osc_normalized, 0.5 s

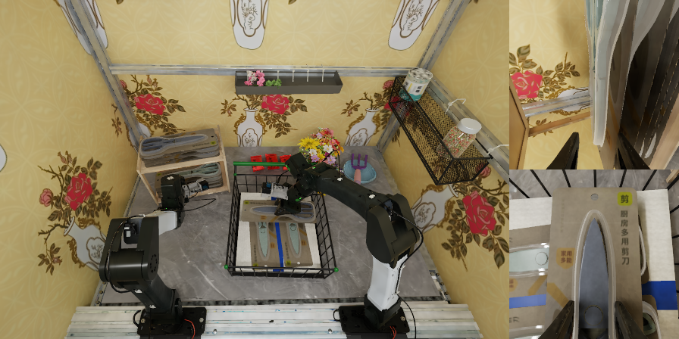R 333 -31 109, 0 51 -86, 100 -8 -5, 38. L 454 350 118, 89 20 -41, -40 -10 -91, 35. Camera -127 57 884, 64 0 -77, -1 -100 0

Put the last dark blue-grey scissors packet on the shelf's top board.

[-0.014, 0.013, 0.398, 0.014, -0.083, -0.015, 1.00, -0.217, -0.154, 0.098, -0.002, -0.041, -0.191, 0.20]
